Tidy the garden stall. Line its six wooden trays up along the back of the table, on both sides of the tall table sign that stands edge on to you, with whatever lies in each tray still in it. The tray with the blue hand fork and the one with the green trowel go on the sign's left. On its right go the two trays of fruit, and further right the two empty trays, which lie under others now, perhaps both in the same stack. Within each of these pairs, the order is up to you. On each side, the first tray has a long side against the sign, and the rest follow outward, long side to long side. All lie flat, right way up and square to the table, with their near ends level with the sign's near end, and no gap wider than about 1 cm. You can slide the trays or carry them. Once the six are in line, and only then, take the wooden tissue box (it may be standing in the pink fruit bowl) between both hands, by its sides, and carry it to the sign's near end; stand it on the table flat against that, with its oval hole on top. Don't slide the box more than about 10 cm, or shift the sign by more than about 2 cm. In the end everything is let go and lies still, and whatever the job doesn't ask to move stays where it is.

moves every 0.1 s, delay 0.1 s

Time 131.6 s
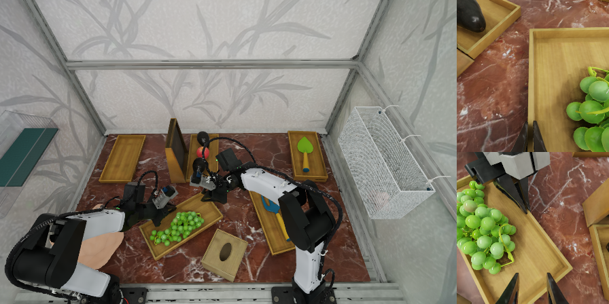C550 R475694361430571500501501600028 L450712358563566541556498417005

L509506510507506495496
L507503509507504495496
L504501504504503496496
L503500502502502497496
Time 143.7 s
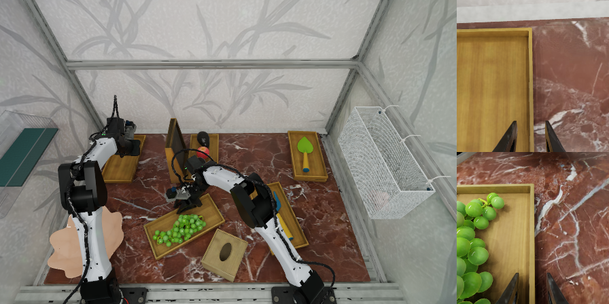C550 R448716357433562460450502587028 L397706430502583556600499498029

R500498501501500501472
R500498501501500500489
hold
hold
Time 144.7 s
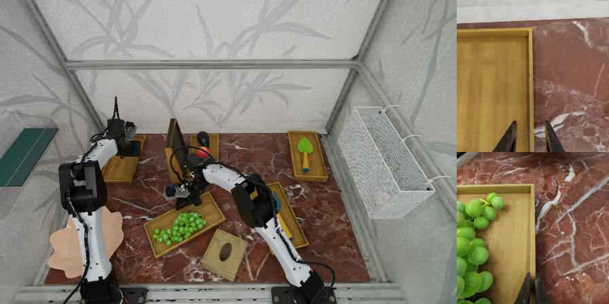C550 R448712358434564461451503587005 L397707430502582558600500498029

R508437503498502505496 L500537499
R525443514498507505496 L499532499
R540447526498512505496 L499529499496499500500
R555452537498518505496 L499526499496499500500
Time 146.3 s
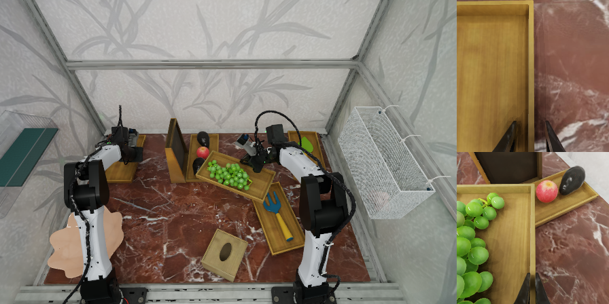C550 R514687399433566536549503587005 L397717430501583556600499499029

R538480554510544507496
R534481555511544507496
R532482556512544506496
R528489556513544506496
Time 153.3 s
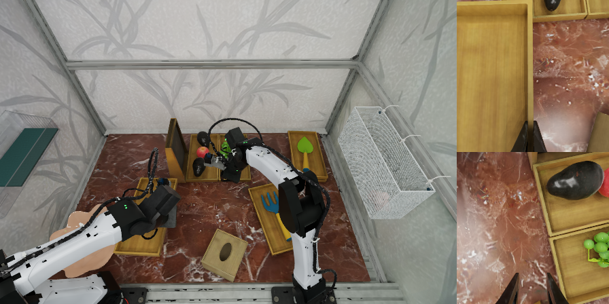C550 R494695382459590514522495597028 L453687340508584553599497490006

R502511487492498498500 L550519488509540499496
R502511487492498498500 L550519492509546498496
R502510488493498498500 L547520496508550498496
R501507490495499499500 L546522497508554499496
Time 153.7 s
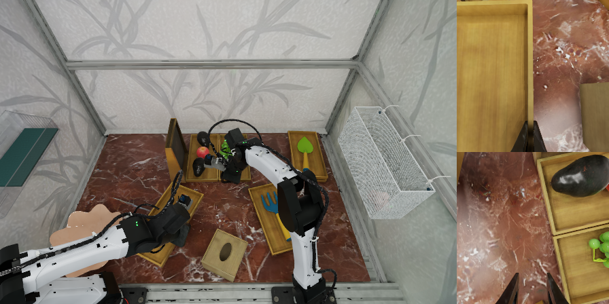C550 R494697381460591511521498598028 L466696333528583548588497453005

R500502494 L542522501508556499496
R499500497 L536520505508557499496
L531511511507556498496
L529502515506554497496
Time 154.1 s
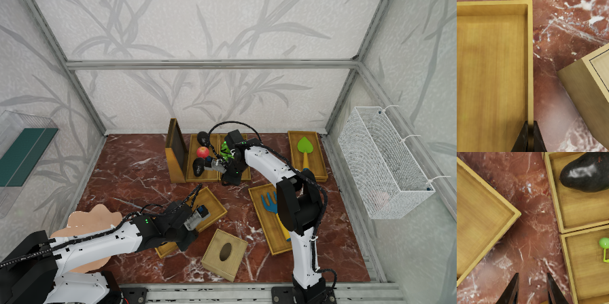C550 R495698379461592507521501598028 L473707331545585528555498417005

L530488523506548495496
L530480527506543493496
L524489523506534494496
L517503518504526496496
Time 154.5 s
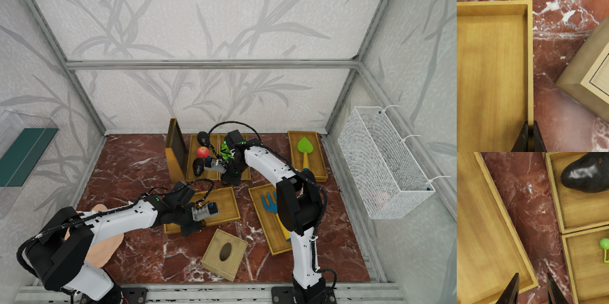C550 R494698379461592507520501598028 L480707340554584510518500402006

L509519507501517498496
L505527502500510498496
L504521501500506498496
L504515501501504497496
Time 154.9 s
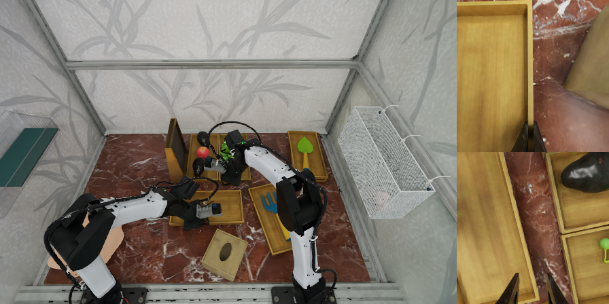C550 R494698379461592507520501598028 L481713342554584501503499400006

L504508501501503497496
L504504501500503496496
L504502501500502497496
L504502501500502497496
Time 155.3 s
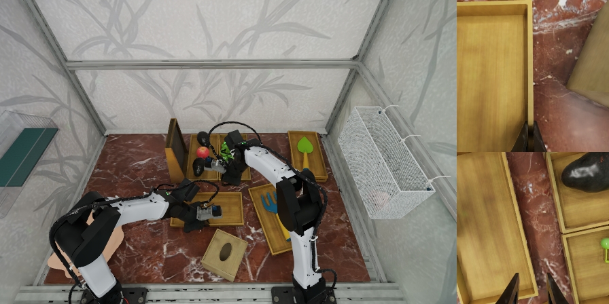C550 R495698379461592507520501598028 L482716342554584501502500400006

L503502501500502497496
L503502500500502497496
L502502500
hold
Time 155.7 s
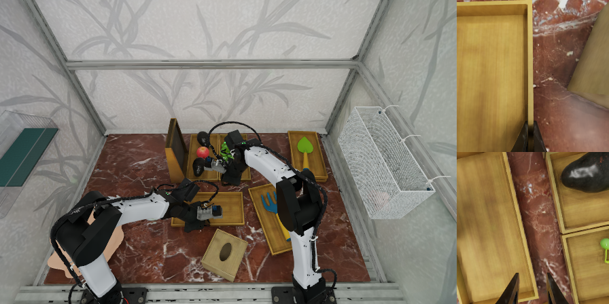C550 R494698379461592507520501598028 L482716342555583501501500400005

hold
hold
hold
hold
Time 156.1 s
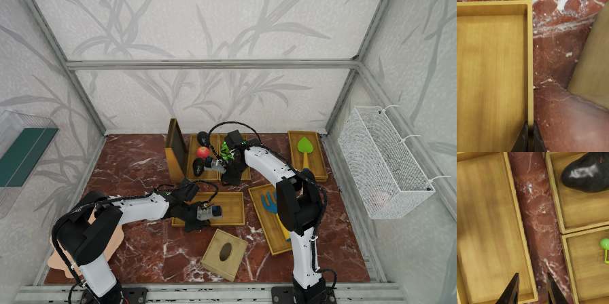C550 R494698379461592507520501598028 L483716342557582500500500400005

hold
hold
R498494500500498500500 L499500500499500501536
R495489499500497500500 L499500500499500501536
R486494497500491500500 L499501499499500501525
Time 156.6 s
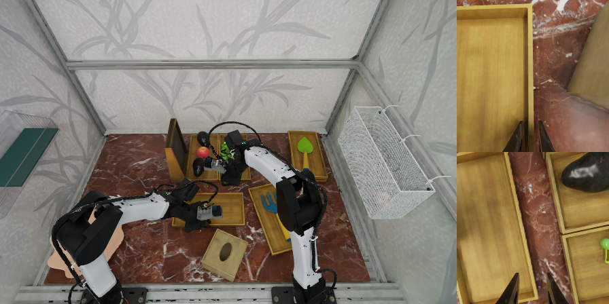C550 R494698379461592507520501598028 L483716342557582500500500400028

R478500496501486500500
R475514495500484500500 L497489496498499502500
R475528494498484499500 L495478494496499503500
R484531495497489499500 L493462496497498503500
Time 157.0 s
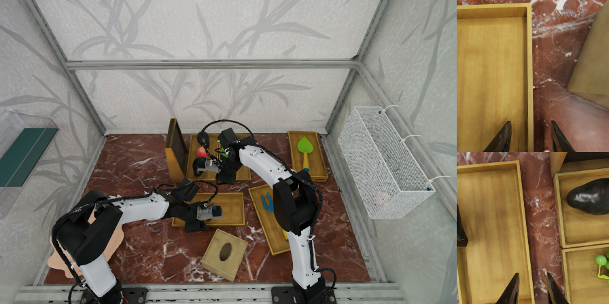C550 R488696378459591505509498600028 L482716342556583499500499400040

R490527499498493499500 L492448499499497502500
R495515502499496500500 L478445506499492502488
R498511502 L463450510498487503488
R499510500 L443459514497480505493
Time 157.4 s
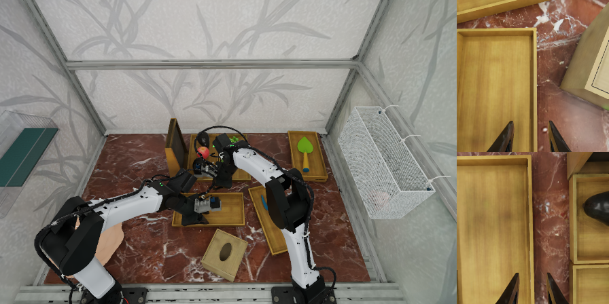C550 R485702377460592502502499600028 L480702344557582502503500400032

R499511500 L433464516496477506500
R499511500 L430466519496475506500
R499511500 L430467521497474506500
R499509500 L438472518497477506500
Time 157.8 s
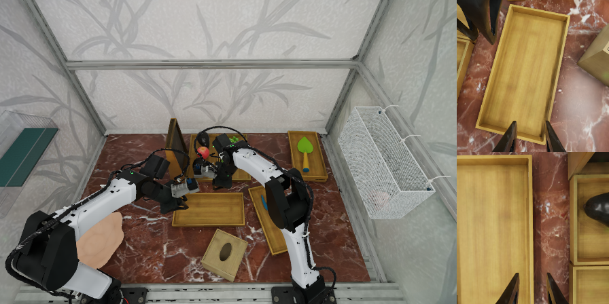C550 R485703376460592501501500600028 L461690353554583514527499404029

R499504501 L446476513497480506500
R499499502 L461482508498485505500
R499496502 L471485505499488504500
R500497502 L482489500499492503500
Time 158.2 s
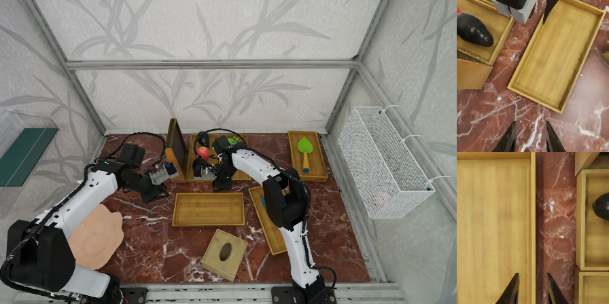C550 R485705376461592499500501600028 L446684360548585523545499411029

R500498501 L489490498500495503500
L494491497500496502500
L495492497500497502500
L495492498501497502500
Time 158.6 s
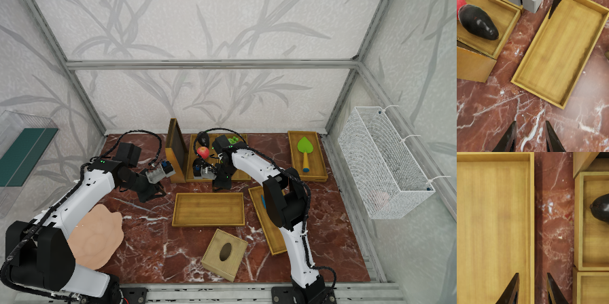C550 R485705376460592499500501600028 L443684360547585523548498412029

L495491498501497502500
L496492499501497502500
L497495500
hold
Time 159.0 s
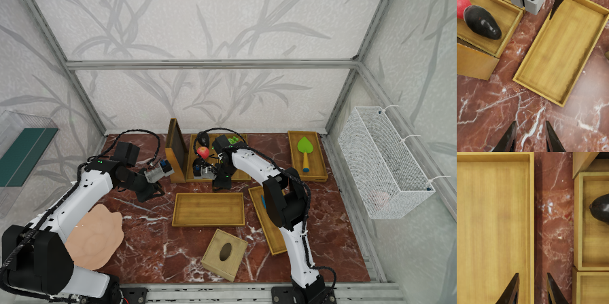C550 R485705376460592499500501600028 L442682360545586525549500413029

L499502499
hold
hold
hold
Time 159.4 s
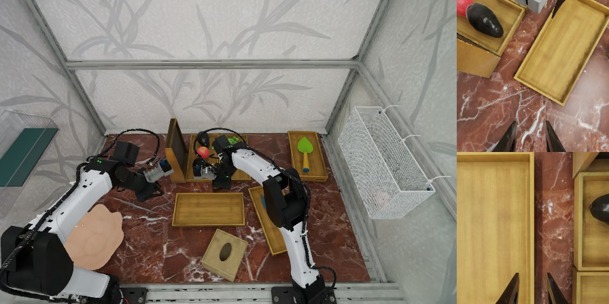C550 R485705376460592499500501600028 L442681360544586525550500414029

R500508500
R500516500
R499526500
R500536498
R500537498
R499533499
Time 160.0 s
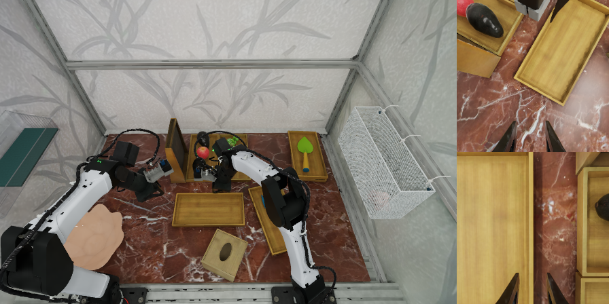C550 R485710376460592499500501600028 L442681360544586525550500414029

R499522500
R499513500
R500509499
R500509498
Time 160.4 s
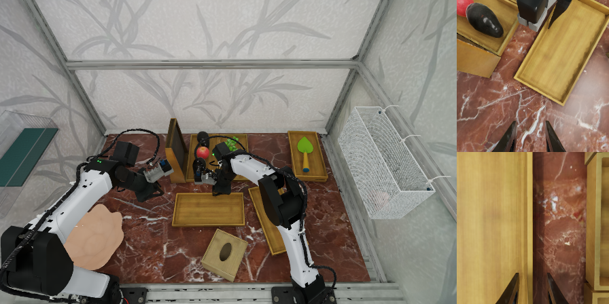C550 R484714377460592500500500600028 L442681360544586525550500414029

R501509497
R501508497
R501506497
R500504498
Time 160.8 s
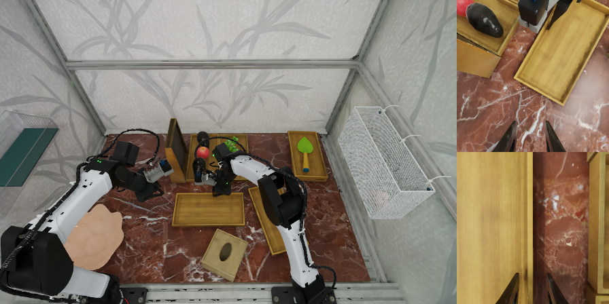C550 R484716377460592500500500600028 L442681360544586525550500414029

R500502499
hold
hold
hold
R500500499500500500472
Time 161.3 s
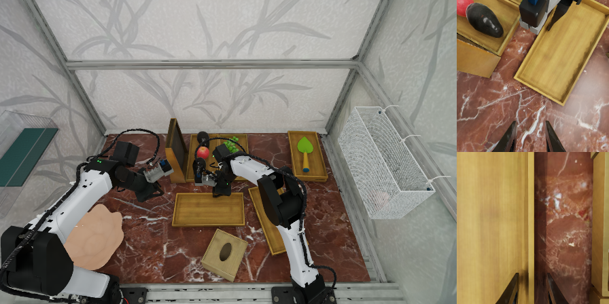C550 R484716376460592499500501600028 L442681360544586525550500414029

R500500499500500500472
R500500499500500500489
hold
hold
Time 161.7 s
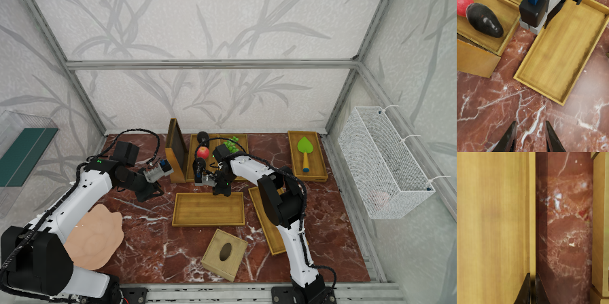C550 R484716376460592499500501600005 L442681360544586525550500414029

hold
R500483498499500500496
R500466497
R500455497
R498445500500501502496
R504440503502503503496
R511438504502506503496
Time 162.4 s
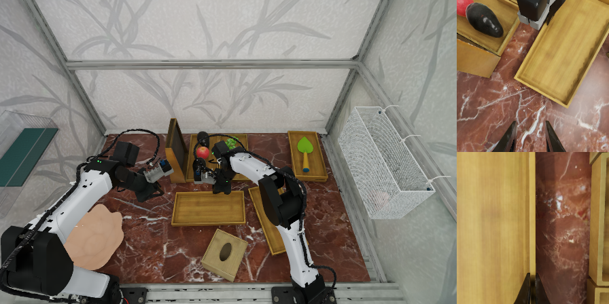C550 R485711376462592496500504600005 L442682360544586525550500414029

R531434509503514503496
R547430514504520503496
R565430522505527503496
R574437523504531502496
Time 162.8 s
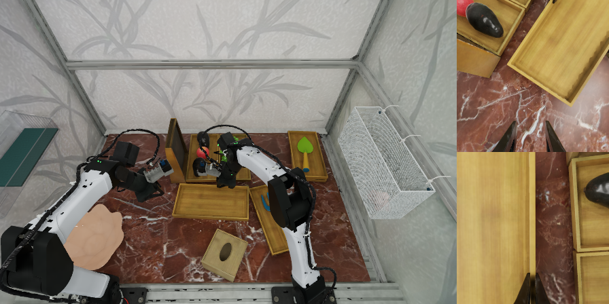C550 R492699378461592500511504599005 L442682360544586525550500414029

R574447522502532501496
R571455520501533501496
R567459522501533500496
R565457526503534501496
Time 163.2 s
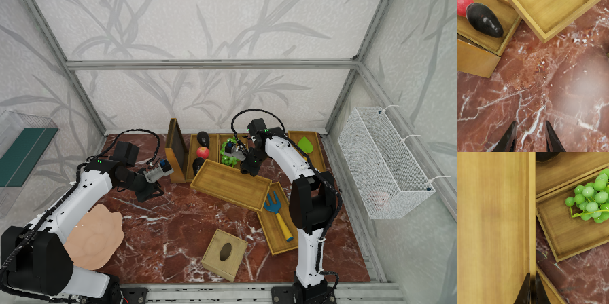C550 R515689386463592513543505590005 L442682360544586525550500414029

R562455531505534501496
R560456535507535501496
R557463536507535500496
R556473537506535500496
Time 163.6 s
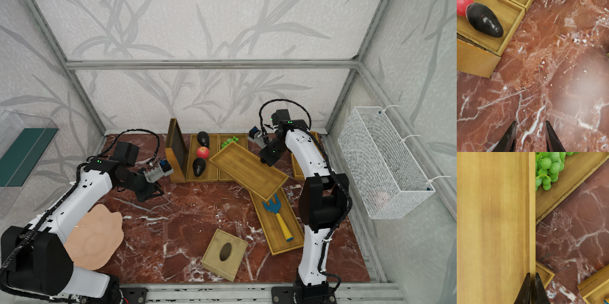C550 R535681396470592525571503571005 L442682360544586525550500414029

R553486539504535500496
R552496541503535501496
R550505544504534500496
R547508546506534500496
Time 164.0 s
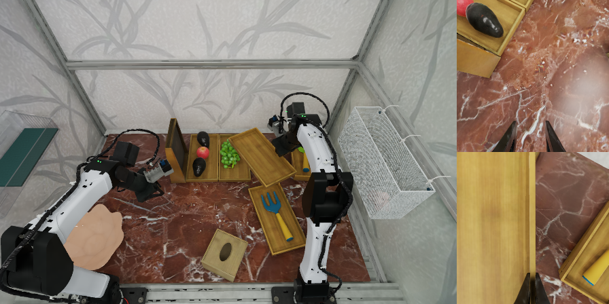C550 R550682406481592533590503544005 L442682360544586525550500414029

R542516550509532500496
R538522553511531500496
R529535550511526499496
R521544546511522499496
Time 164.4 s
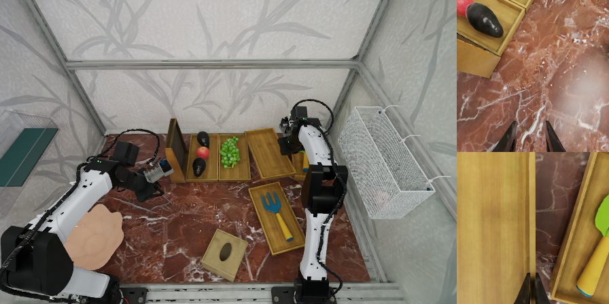C550 R561695417491593535599503516005 L442682360544586525550500414029

R510540535510516498496
R502534525508511498496
R496517520508507498496
R489504519509504498496
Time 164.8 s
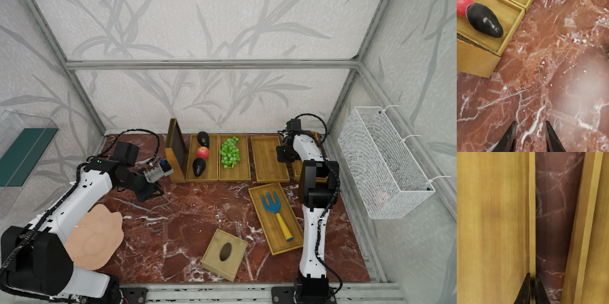C550 R564714421497594534600502502005 L442682360544586525550500414029

R500500500500500500496
R500500500
R503500497
R503500498
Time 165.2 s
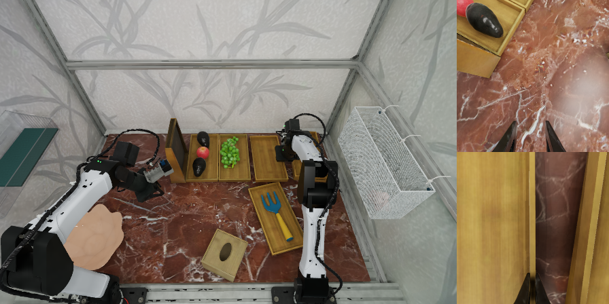C550 R563713422498593535600502501005 L442682360544586525550500414029

R503500498
R500498501500500500496
R497497505502501499496
R494499509504502499496
R491501512506502499496
R492505512506502499496
R494509510505501499496
R498508508503501499496
R501505504
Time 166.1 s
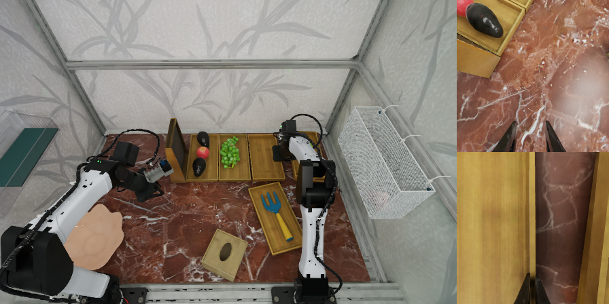C550 R560715424498592540600502501005 L442682360544586525550500414029

R503503502
R502503501
R502503501
R503503501
R502502500
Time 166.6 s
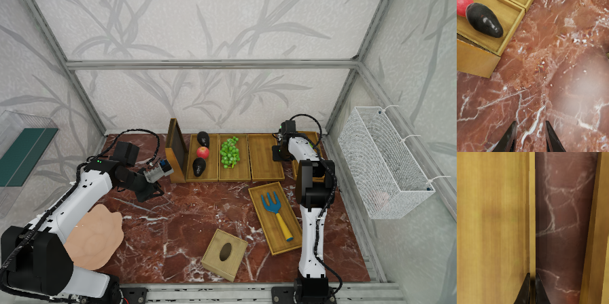C550 R560715425498591541600502501005 L442682360544586525550500414029

R502502499
R502501499
R502501498
R502501498
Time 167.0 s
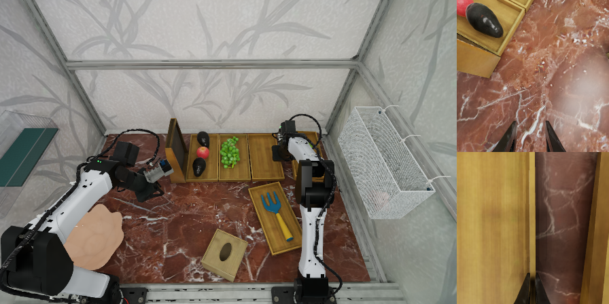C550 R560715426499591541600501501005 L442682360544586525550500414029

R501501497
R501501497
R501501497
R501501497
R501501498
R501501498
hold
R500500499500501500536
R501500499500501500536
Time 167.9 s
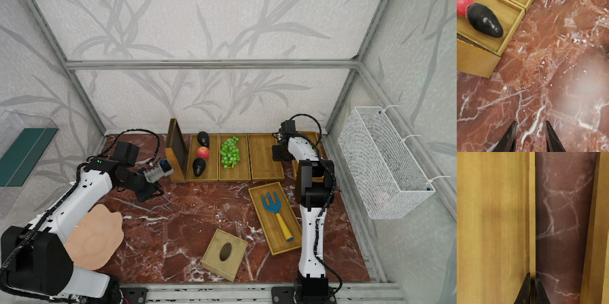C550 R560716425499592540600501500010 L442682360544586525550500414029

R501499502502500499525
R500496506504499499500
R500496506504499500500
R499496506504499500500
R499485504503499500488
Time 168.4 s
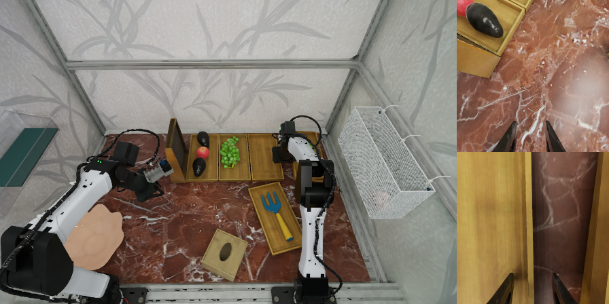C550 R561717424499593537600501499040 L442682360544586525550500414029

R500474500501499500488
R502458502503499499493
R504443506506499499500
R516435509515501499500
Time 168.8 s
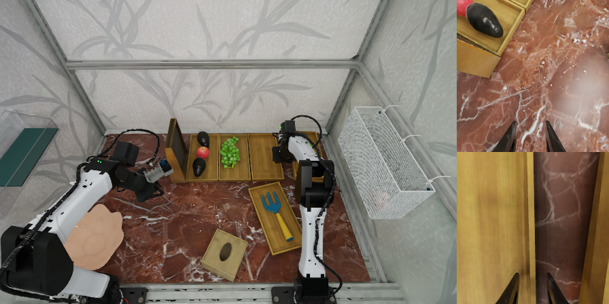C550 R560715422499594535600502499028 L442682360544586525550500414029

R528431507521503499500
R535438501523503499500
R542444504525504498500
R532462508521503498500
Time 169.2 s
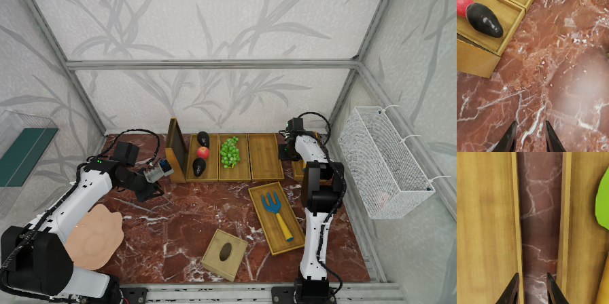C550 R567706419501591542600501495028 L442682360544586525550500414029

R518478509516500499500
R507480513513498499500
R499476514511497499500
R499469516512497499500
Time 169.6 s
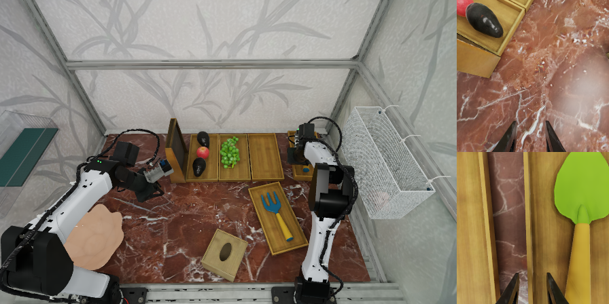C550 R575707416504589546600500491028 L442682360544586525550500414029

R499469516512497499500
R499469515511497500500
R499470513510498500500
R499472511509498500500
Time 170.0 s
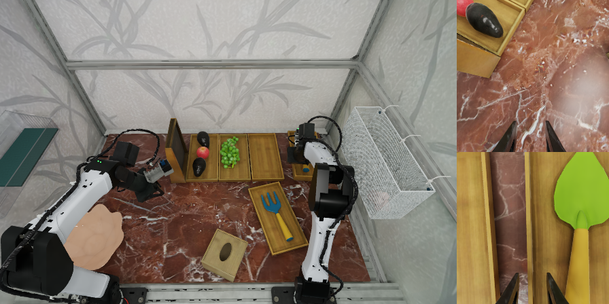C550 R575706417504587548600500492028 L442682360544586525550500414029

R500475509508499500500
R500483507506499500500
R500493504
R500502501
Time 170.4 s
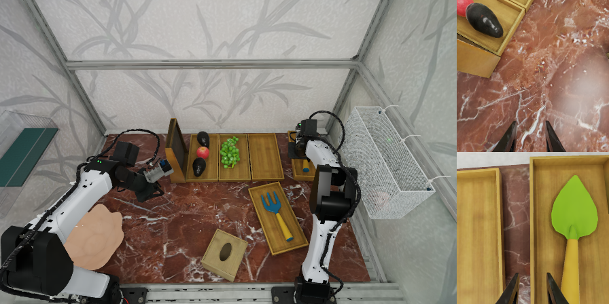C550 R574699420503583556600501493028 L442682360544586525550500414029

R500504500
R501504499
R501504500
R500504500
R500504500
R500504500
R500504500
R500504500
R500504500
R500503500
R500503500
R500504499
R500504499
R500504499
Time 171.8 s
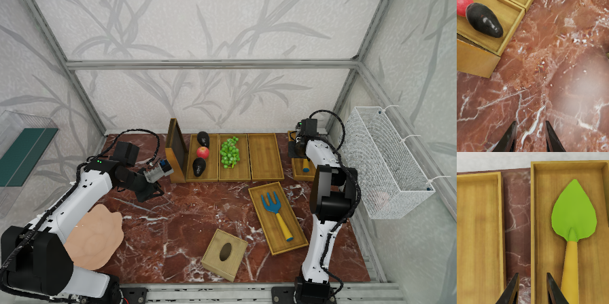C550 R574698420503583556600501494028 L442682360544586525550500414029

R500504499
R501504499
R500503499
hold
hold
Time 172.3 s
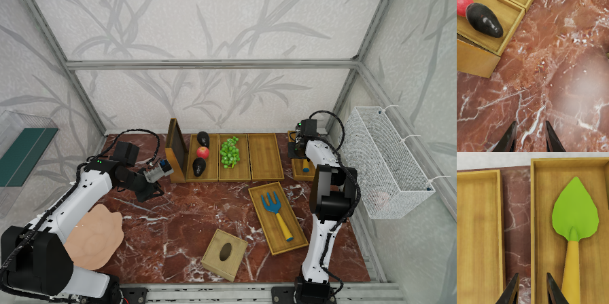C550 R574699420503583556600501494028 L442682360544586525550500414029

hold
R500509499
R500518500
R500528500
R499537500
R499535500
R499528502
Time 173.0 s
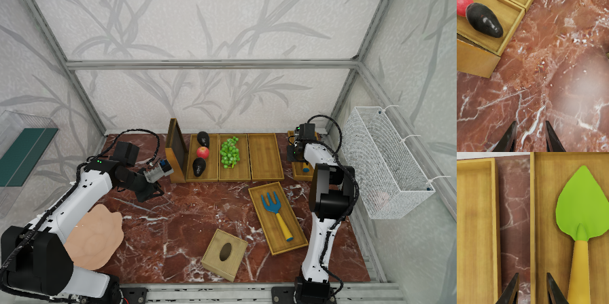C550 R574707420503584554600501494028 L442682360544586525550500414029

R500514503
R500506503
R500502501
R500503499
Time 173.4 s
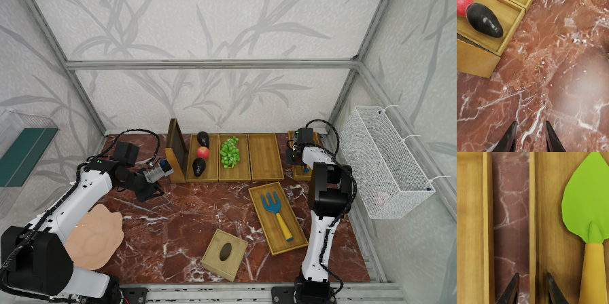C550 R574711421503584555600501494028 L442682360544586525550500414029

R500504498
R500504498
R500503498
R499502498
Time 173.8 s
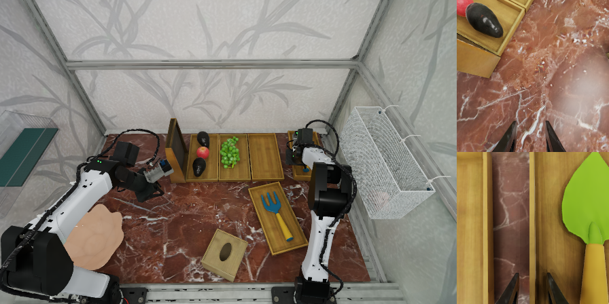C550 R574711421503583556600501494028 L442682360544586525550500414029

R500502497
R499502496
R499502496
R499502496
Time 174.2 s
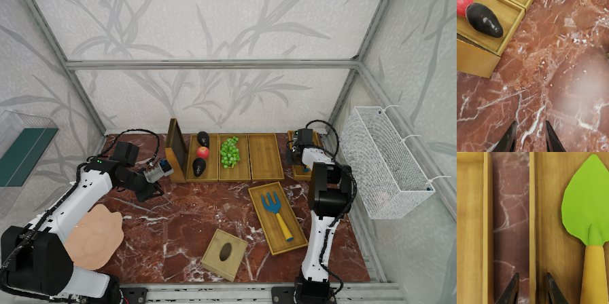C550 R574711422503582557600501494028 L442682360544586525550500414029

R499502496
R499502496
R499502496
R499502496
R499502496
R500502496
R500502496
R500502496
R500502496
R499502497
R500502497
R500502498
R500501498
R500502498
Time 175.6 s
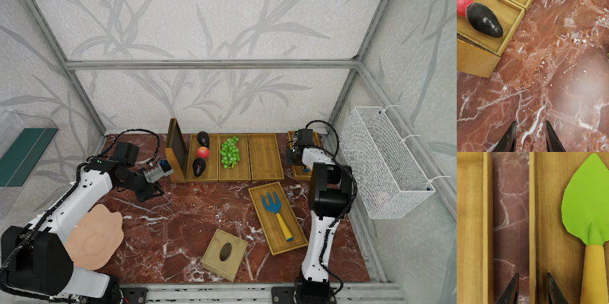C550 R574711421503582556600501493028 L442682360544586525550500414029

R500502498498500500472
R500501499498500500472
R498501500499500501489
R500502502
